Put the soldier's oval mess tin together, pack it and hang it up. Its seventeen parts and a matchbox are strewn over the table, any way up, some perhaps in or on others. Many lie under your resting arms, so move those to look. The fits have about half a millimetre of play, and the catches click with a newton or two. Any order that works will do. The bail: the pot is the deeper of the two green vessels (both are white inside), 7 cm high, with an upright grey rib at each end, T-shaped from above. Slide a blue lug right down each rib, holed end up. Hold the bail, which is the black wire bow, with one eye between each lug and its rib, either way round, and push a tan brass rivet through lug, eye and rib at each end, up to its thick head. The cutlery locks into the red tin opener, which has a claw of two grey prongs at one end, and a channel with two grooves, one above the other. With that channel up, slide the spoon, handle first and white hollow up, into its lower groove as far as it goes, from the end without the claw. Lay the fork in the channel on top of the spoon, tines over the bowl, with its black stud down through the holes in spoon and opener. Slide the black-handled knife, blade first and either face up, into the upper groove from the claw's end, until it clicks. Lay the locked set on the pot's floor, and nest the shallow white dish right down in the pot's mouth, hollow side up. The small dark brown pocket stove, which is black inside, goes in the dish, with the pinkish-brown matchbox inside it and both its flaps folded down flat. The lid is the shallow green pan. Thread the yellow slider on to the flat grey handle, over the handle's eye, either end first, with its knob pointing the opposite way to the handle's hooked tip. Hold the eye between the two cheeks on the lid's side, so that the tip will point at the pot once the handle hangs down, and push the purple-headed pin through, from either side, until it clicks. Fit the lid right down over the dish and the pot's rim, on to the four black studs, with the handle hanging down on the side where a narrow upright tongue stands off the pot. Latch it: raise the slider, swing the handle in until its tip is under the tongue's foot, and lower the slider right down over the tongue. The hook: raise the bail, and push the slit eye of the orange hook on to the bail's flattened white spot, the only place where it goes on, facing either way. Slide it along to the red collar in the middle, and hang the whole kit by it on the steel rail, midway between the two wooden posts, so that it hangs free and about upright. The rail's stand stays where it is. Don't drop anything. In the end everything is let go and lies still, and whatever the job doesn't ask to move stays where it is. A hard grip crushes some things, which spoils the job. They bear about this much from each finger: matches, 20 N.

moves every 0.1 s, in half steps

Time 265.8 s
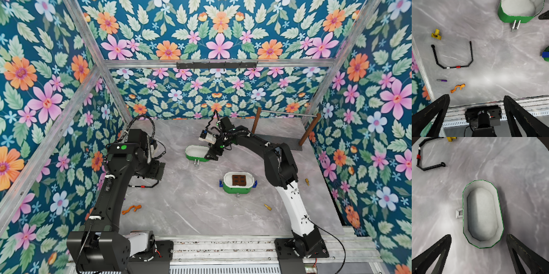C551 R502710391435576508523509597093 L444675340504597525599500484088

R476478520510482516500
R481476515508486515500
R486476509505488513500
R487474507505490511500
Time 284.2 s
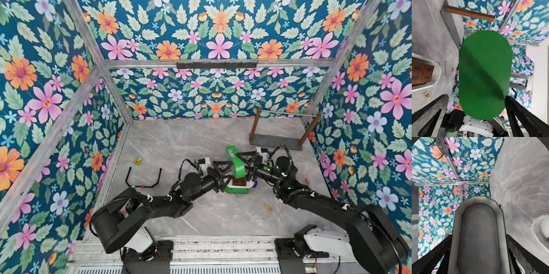C551 R532669352416512553507599489082 L527671343584501553494401512092

R489500488502492500490 L489480480505504495500
R495500495 L485486481505504497500
L483492479
R504502507 L490492482
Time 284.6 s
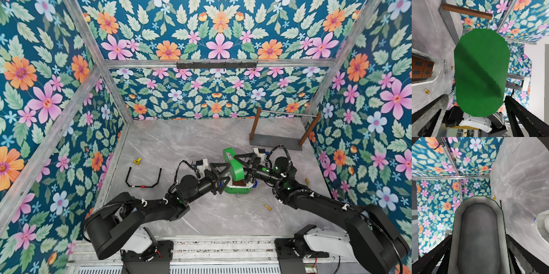C551 R530669349413511547508599491082 L524670340585500552493401511092

R507502511 L491492486
R507502511 L491492488
R506502509 L487494489
R504500507 L485494489
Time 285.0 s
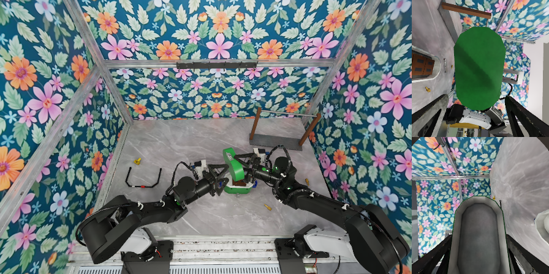C551 R530669350413511547508599491082 L522669338585498552492401511092

R504500507 L487496489
R503500505 L492498492
R503498503 L496500493
hold
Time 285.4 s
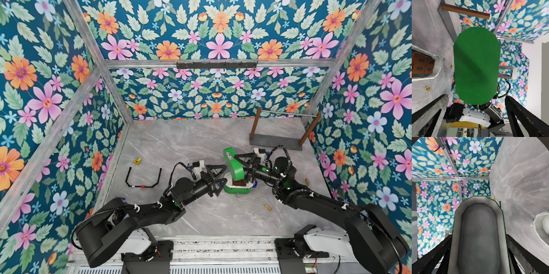C551 R530670350413512548508599490082 L521669338585498552491401510092

L501502496
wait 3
L516498507
L527500512
L532498515
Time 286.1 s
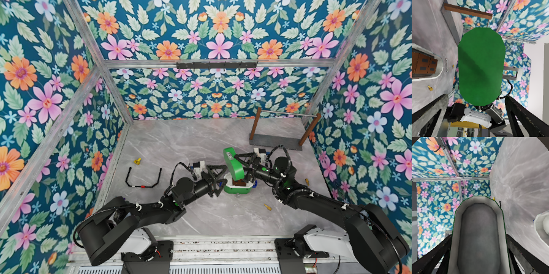C551 R530670350413512549508599491082 L522671338586500552493401512092

L536490520
L533478517507500494500
L533478517507500494500
L528478514507500494500
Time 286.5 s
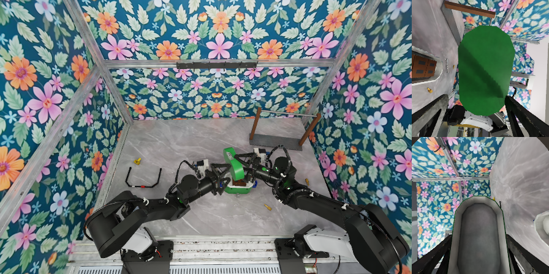C551 R530670350414512549508599491082 L525672340586501551494401512092

L526478514507500494500
L527478512507500494500
L530478514507500494500
R497500495 L529478512507500494500
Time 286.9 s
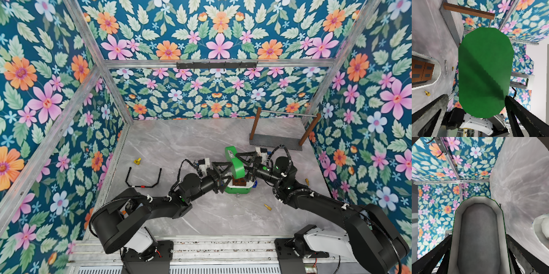C551 R532669352415511552507599490082 L527671342585500552493401512092

R494500491 L526478506505502495500
R491500488500492500490 L523480503505502497500
R491502488500492498490 L523480501505502497500
R489502488500492498490 L523480501505502497500
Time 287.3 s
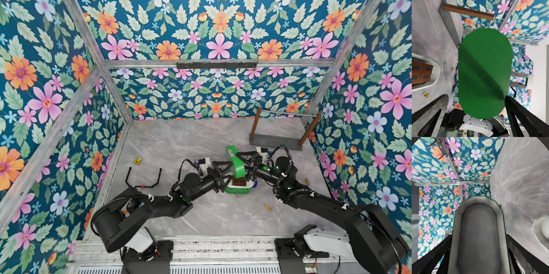C551 R532669352416511553507599490082 L527671343585500553493401512092

R489502488500492498490 L523480501505502497500
R489502488500492498490 L523480501505504497500
R489502488500492498490 L523482501505504497500
R489502488500492498490 L521480501505504497500
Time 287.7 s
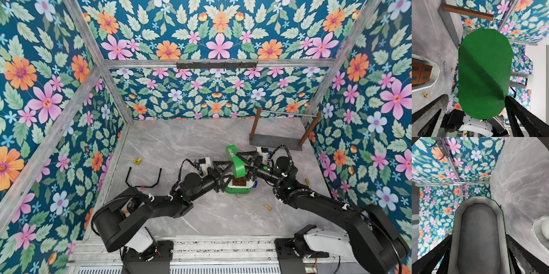C551 R532669353416511554507599490082 L527671343585500553493401511092

R489504486500490498490 L520482499505504497500
R486504485500490498490 L518484498505504497500
R486504485500490498490 L518484498505504497500
R486504485500490498490 L506484490505504497500
R486504485500490498490 L492484485505504497500
R486504485500488498490 L492486485505504497500
R486504485500490498490 L485486479503504497500
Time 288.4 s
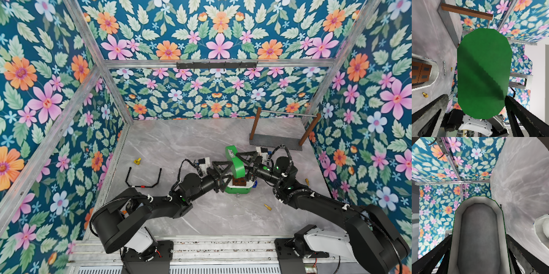C551 R532669352415511552507599491082 L527670342585499553492401511092

R491506490498492499490 L481490480
R495506495 L477492481
R503504503 L482496486
R509502514500508498490 L485504487
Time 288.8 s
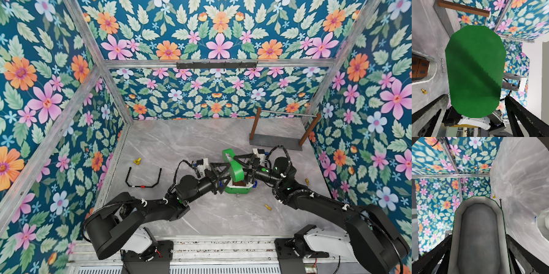C551 R529670348412512545508599490082 L525668340586497551491401510092

R510500518500510500490 L483508490
R510498518500510500490 L479508489
R509496514500508500490 L477506489
R507496513500506502490 L477506491
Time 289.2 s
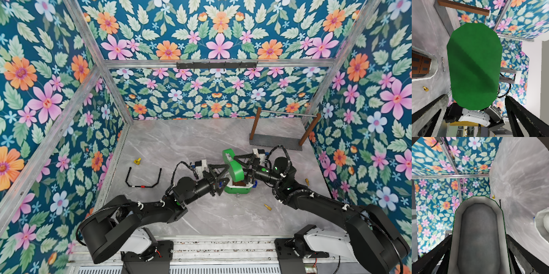C551 R529670349412512546509599490082 L523668338586496550490401509092

R505496511 L483508496
R504496507 L487510499
R501494504 L490512500
R500492502 L492512500
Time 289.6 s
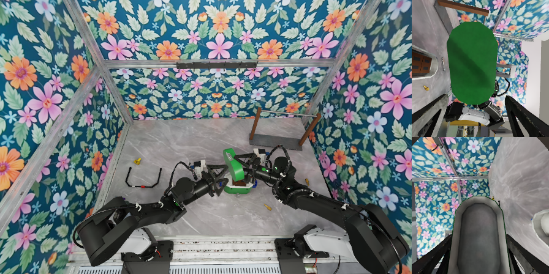C551 R530670350413513548509599489082 L522668337586496550490401509092

R500492500 L492510500
R498492500 L494506501
R498496500 L494502501
hold
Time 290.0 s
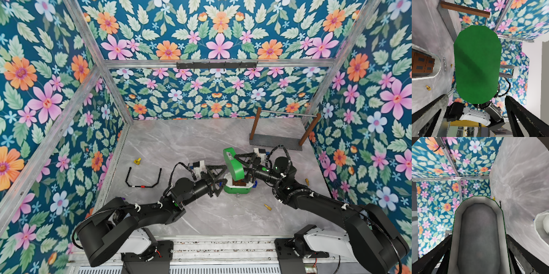C551 R530670350413511548508599490082 L521669337586497551491401510092

hold
hold
hold
L500500500500500500460
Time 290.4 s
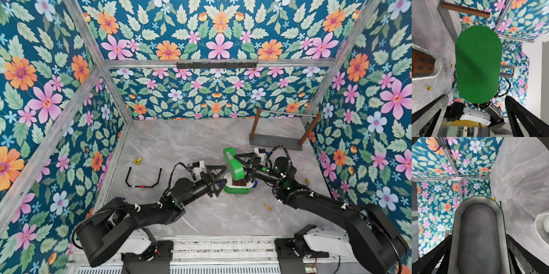C551 R530670350413511548507599490082 L521669337586498551491401510084

L500500500502500500460
L500500500502500500460
L500500500500500500460
L502498501502500500460
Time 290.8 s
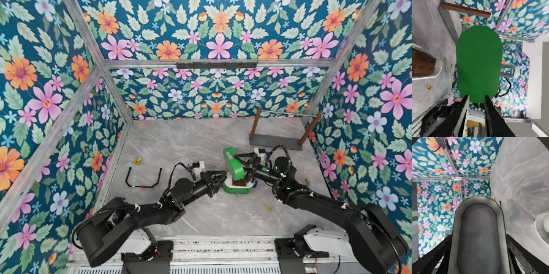C551 R530670350413511548507599490082 L521669337586498551492401510017

L502498501502500500475
L502498501502500500493
hold
hold
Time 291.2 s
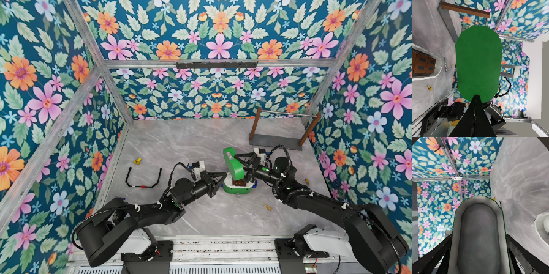C551 R530669350413511548507599490082 L521669337586498551492401509000

hold
hold
hold
hold
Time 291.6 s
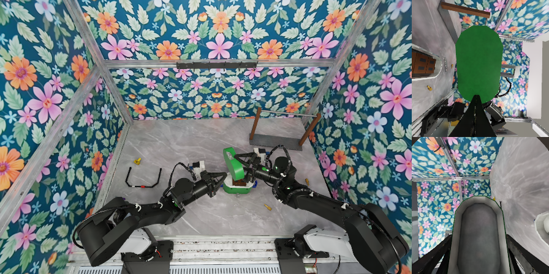C551 R530669350413511548507599490082 L521669337586497551492401509000

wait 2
L504496501500500500519
L507496503500500500519
L511496504500500500533
L512494506500500500519
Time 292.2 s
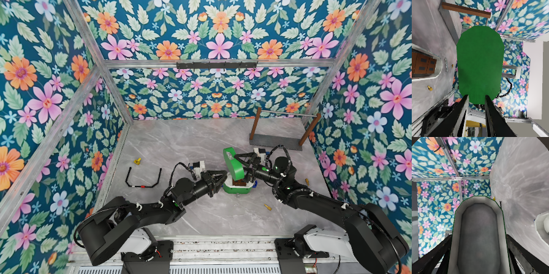C551 R530669350413511548507599490082 L521670338586498551492401510032

L512490507500498500529
L512490509500498500520
L512492509500498500529
L514498507498498500519
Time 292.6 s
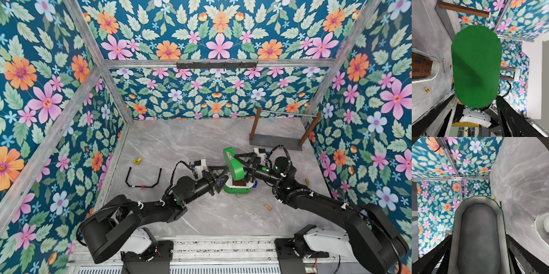C551 R530669350413511548507599490082 L522668339586497551491401509064

L514500505499498502529
L514496505498498500520
L512496506498498500511
L509500504
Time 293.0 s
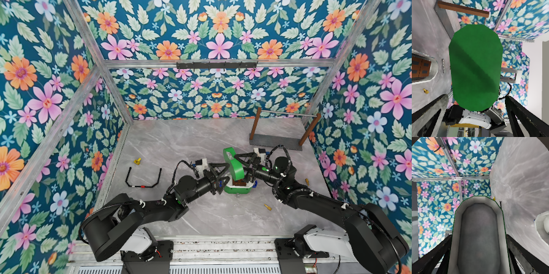C551 R530669350413511548507599490082 L524668339586497551491401509093

L507500503
L504500501
L504500501
L504500501
L504500501
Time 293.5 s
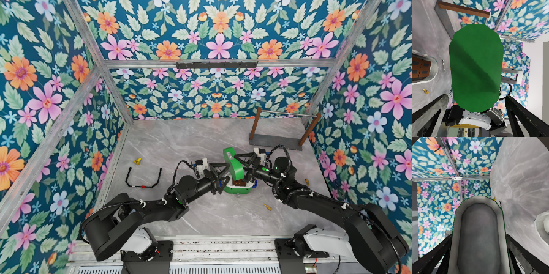C551 R530669350413511548507599490082 L524668340586497552492401509093

hold
hold
hold
hold
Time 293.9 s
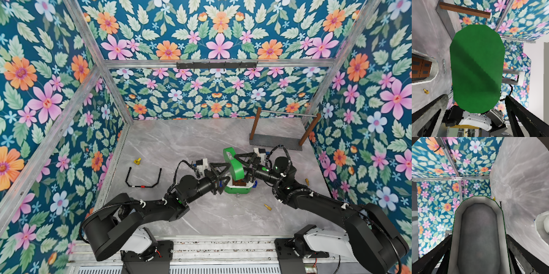C551 R530669350413511548507599490082 L524669340585498552492401510093

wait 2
L504498501
L509498504
L514498507
L514500509
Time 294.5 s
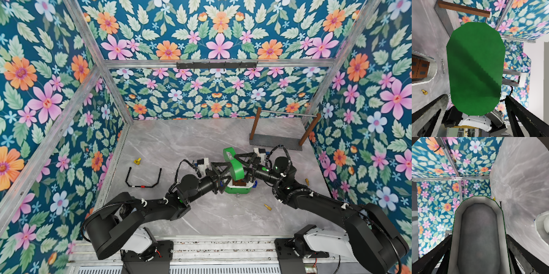C551 R530669350413511548507599490082 L526668340586498552492401510093

L514500509
L512500509
L514500509
L514502507
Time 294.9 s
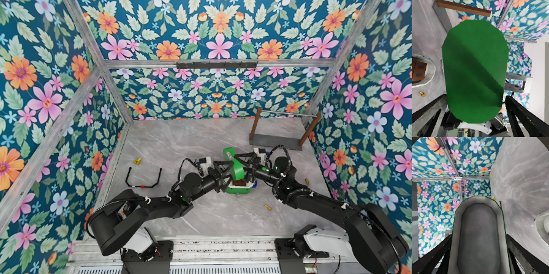C551 R530669350413511548507599490082 L528668342586498552492401510093

L514500507
L512500507
L508500506
L503500505
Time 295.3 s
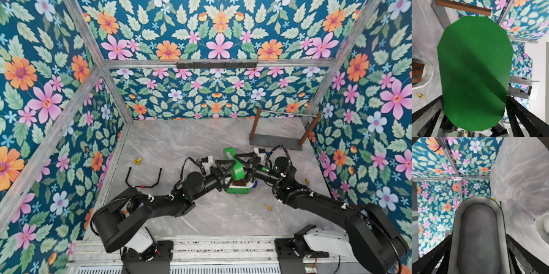C551 R530669350413511548507599490082 L530668343586499552492401510093

hold
hold
L500500502500500500460
L500502502500500500460
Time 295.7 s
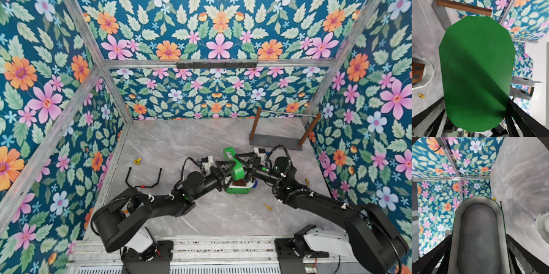C551 R530669350413511548507599490082 L530668343586499552493401510082

L500498502500500498460
L500498500500500498460
L500498500502500500460
hold
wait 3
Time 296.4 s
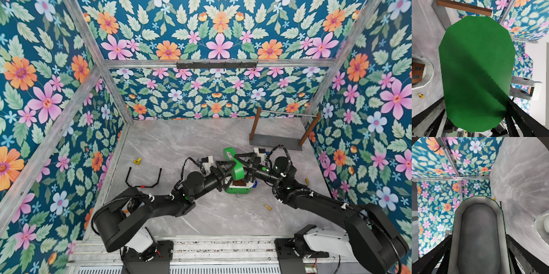C551 R530669350413511548507599490082 L530669343586499552492401510082

R500500500500500498514
R500500500500500498512
R500500500500500500512
hold
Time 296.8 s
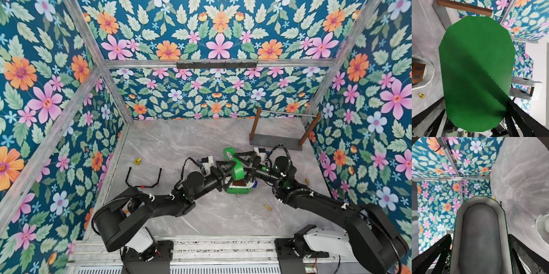C551 R530669351413511548507599491093 L530669343586499552493401510082

R501504498 L500496500
R501504498
L500496500
R501504498
R501504498
R501504498
hold
hold
R501504498
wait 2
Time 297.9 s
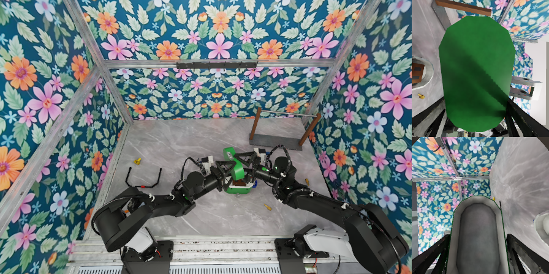C551 R530670350413512548508599490093 L530668343586499552493401510082

hold
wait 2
R509494496
R519490494
R533488484
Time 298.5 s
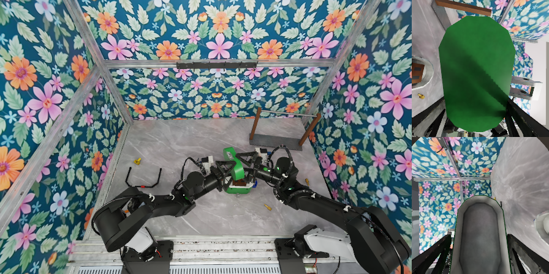C551 R532668350414510549507599492093 L530668343586498552492401509082

R542494478 L498500500
R550504468495498495500
R553508463494496493500 L496506501
R555530452490490484500 L496510501504506509490
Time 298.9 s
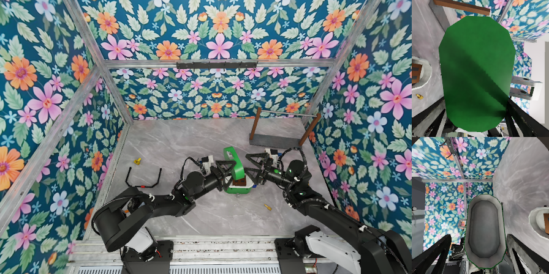C551 R541664346415508552506600495093 L530668343586497551492401509082

R553554445484484477500 L498514499510514516490
R548570440481480472500 L500516498515518521490
R544582432478476468500 L501516496518522523490
R544588426478474468500 L503514493520526524490
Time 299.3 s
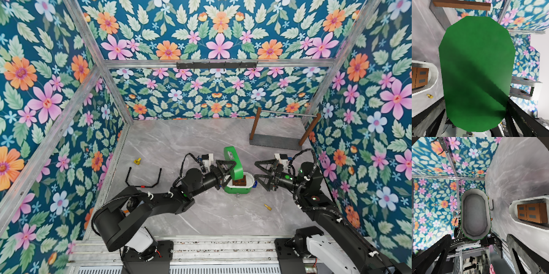C551 R551670340415520548518598492093 L530669343589501546501400502082

R546584424478472468500 L504518491520526526490
R545572422481470470500 L504518489520526526490
R543560418483468471500 L503522487520528526490
R542556414483468473500 L501522487520528526490
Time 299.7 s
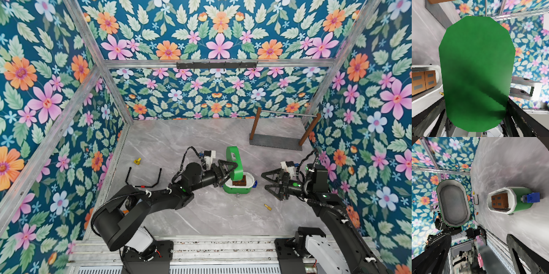C551 R561681333417538541536592488093 L530671343593507536512401491082

R524542427486472483500 L500524490523530529490
R504522439488478494500 L502526489524534533490
R490502455494482501500 L499530488527536537490
R489488472497488505500 L499534486528538539490
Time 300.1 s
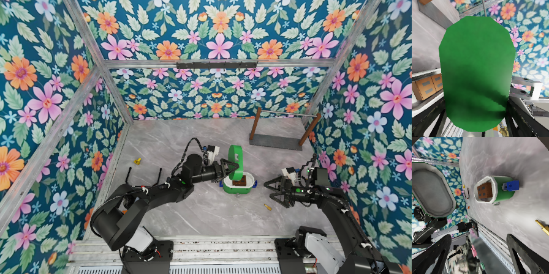C551 R564687326417546532544589486093 L531671344595516525523406474082

R490484482497492507500 L496542482526538541490
R492484485496494507500 L496548482526538541490
R493486489496496507500 L494552483524538542490
R494492493495498505500 L492556481522538542490
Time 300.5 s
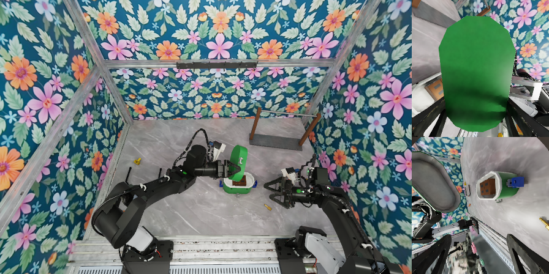C551 R563685325415545529543589488093 L531673344595530514533417454082

R497498495 L489554480522538542490
L488552476522538542490
L488552476522538542490
L486552476522538542490
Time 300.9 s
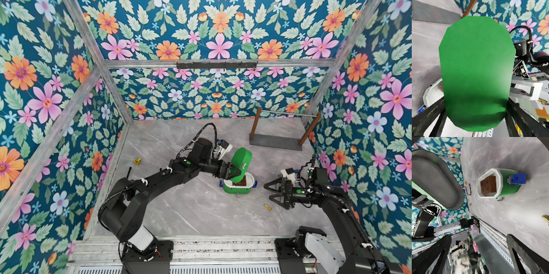C551 R562685324415544528542590486093 L532677344589545505537432436082

L484552477520538543490
L483552479521536544490
L480552478521534544490
L482552475523536544490
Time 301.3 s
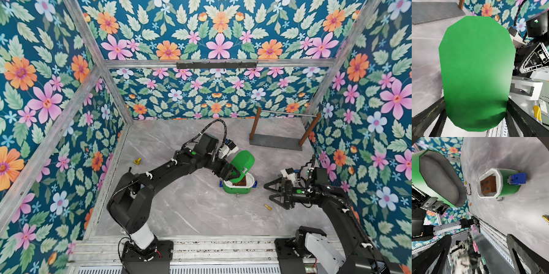C551 R562685324415544528542590486093 L531680345580560500537450421082

L480552474521536544490
L480550476521536544490
L478548476521534544490
L478546476521534544490
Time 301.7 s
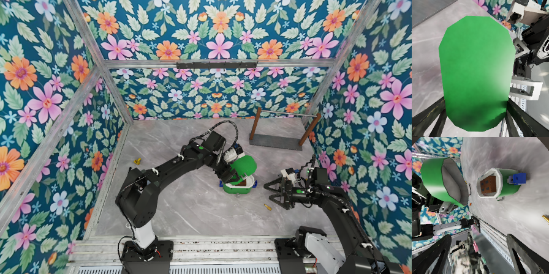C551 R562685324415544528542590486093 L532683345570572498531468411082

L477544479521534546490
L475544481521532546490
L473544482521532546490
L471544480521532546490
